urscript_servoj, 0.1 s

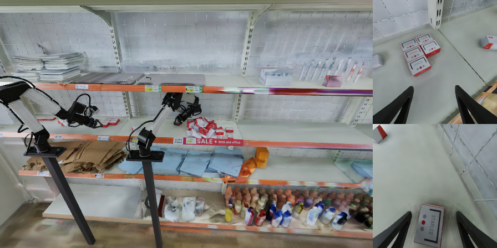R joints -32 149 122 -80 -42 -110, 427 -447 21, 17 68 -72, 95 -30 -5, 82. L joints -38 79 22 17 -6 -8, 274 114 62, 66 -39 -64, -49 -87 4, 75. Camera -758 -599 666, 87 6 -49, 7 -100 0
servoj([-0.5611, 2.6052, 2.1336, -1.3955, -0.7248, -1.9209]) # right
rq_move(32) # right
servoj([-0.6711, 1.3756, 0.3767, 0.2966, -0.1050, -0.1320]) # left
rq_move(50) # left

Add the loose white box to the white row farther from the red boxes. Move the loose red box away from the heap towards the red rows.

servoj([-0.5607, 2.6265, 2.1390, -1.3990, -0.7207, -1.9154]) # right
rq_move(31) # right
servoj([-0.7907, 1.4449, 0.4426, 0.2940, -0.2102, -0.1966]) # left
rq_move(48) # left
